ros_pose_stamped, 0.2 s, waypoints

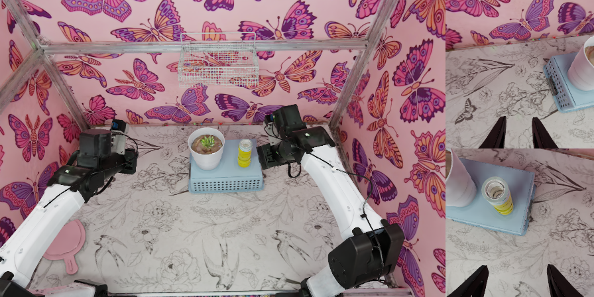R 365 -205 249, 49 14 -86, 26 -96 0, 67. L 379 228 258, 78 -14 -61, -18 -98 0, 30. Camera -125 -51 892, 63 -1 -77, -2 -100 0
right_pose: {position: {x: 0.3649, y: -0.2055, z: 0.2489}, orientation: {x: -0.957, y: -0.127, z: -0.258, w: 0.037}}
right_gripper: {position: 0.0673}
left_pose: {position: {x: 0.3791, y: 0.2276, z: 0.2580}, orientation: {x: 0.893, y: -0.078, z: 0.442, w: 0.040}}
left_gripper: {position: 0.0303}

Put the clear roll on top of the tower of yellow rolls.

finished: true
